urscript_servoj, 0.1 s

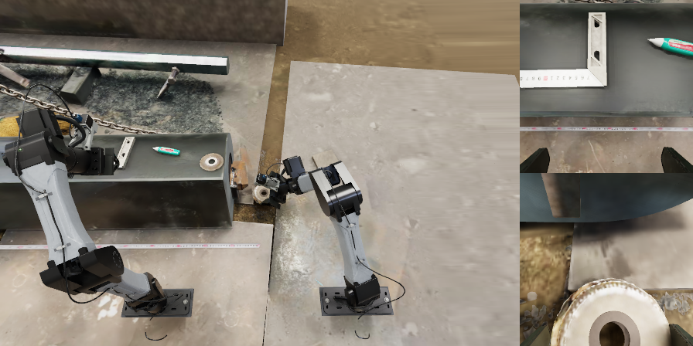R joints 21 139 75 4 -40 -52, 409 -30 23, 12 73 -67, 99 -13 4, 90. L joints 25 90 113 -88 12 22, 307 405 424, 46 -1 -89, 0 -100 1, 87. Camera -114 -36 1091, 50 2 -87, 0 -100 -3
servoj([0.3621, 2.4345, 1.3055, 0.0632, -0.6921, -0.9070]) # right
rq_move(6) # right
servoj([0.4346, 1.5622, 1.9696, -1.5333, 0.2010, 0.3870]) # left
rq_move(13) # left

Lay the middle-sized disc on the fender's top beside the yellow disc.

servoj([0.3622, 2.4738, 1.3029, 0.0596, -0.6907, -0.9078]) # right
rq_move(120) # right
rq_move(10) # left
